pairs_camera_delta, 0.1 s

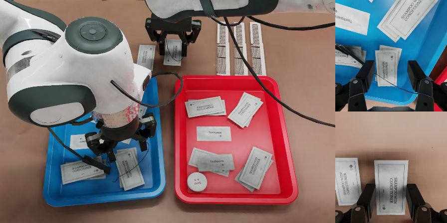R 16 -168 875, 2 51 86, 100 6 -6, 46. L -90 88 712, 1 51 86, 94 -31 17, 58. Camera 702, -1 -51 -86

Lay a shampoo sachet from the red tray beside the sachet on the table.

R: position x=+0 y=+4 z=+5 rotation rx=-0.2 ry=-0.2 rz=-0.1 grip=-9 | L: position x=+1 y=+15 z=+0 rotation rx=-0.1 ry=+0.0 rz=+0.0 grip=-1
